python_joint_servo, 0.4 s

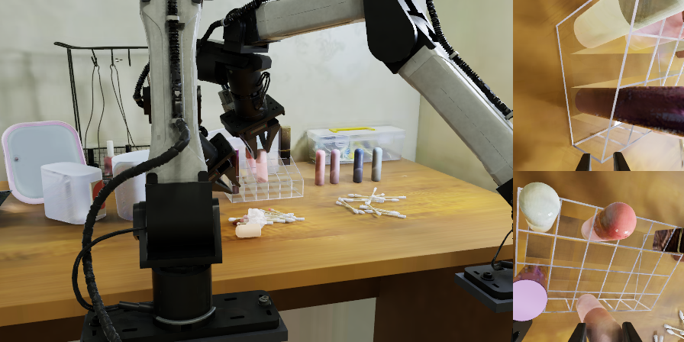R joints 43 136 126 -72 28 26, 416 49 99, 42 -26 -87, 18 -92 36, 24. L joints -3 106 54 -5 36 -20, 398 106 38, 41 -61 -68, -7 -76 64, 15. Camera -484 261 292, 94 -22 -25, -22 -97 0
right.servo_j([0.746, 2.370, 2.200, -1.253, 0.494, 0.445])
right.gripper.move(0.024)
left.servo_j([-0.060, 1.848, 0.937, -0.083, 0.628, -0.341])
left.gripper.move(0.015)

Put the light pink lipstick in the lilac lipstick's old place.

right.servo_j([0.747, 2.389, 2.210, -1.252, 0.501, 0.444])
right.gripper.move(0.018)
left.gripper.move(0.014)
